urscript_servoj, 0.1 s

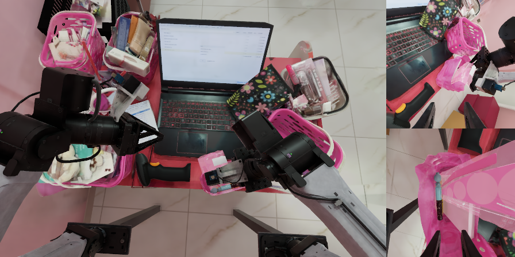R joints 35 90 79 -76 -12 -71, 215 -114 159, -8 21 -97, 96 28 -2, 27. L joints -18 85 88 -64 43 -3, 282 95 286, 13 -76 -64, -50 -60 62, 38. Camera 170 -7 735, 28 3 -96, 4 -100 -2
servoj([0.6081, 1.5770, 1.3829, -1.3221, -0.2177, -1.2405]) # right
rq_move(182) # right
servoj([-0.3151, 1.4804, 1.5383, -1.1178, 0.7548, -0.0555]) # left
rq_move(154) # left

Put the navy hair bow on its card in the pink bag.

servoj([0.5090, 1.5315, 1.4259, -1.4088, -0.1381, -1.1483]) # right
rq_move(173) # right
rq_move(152) # left
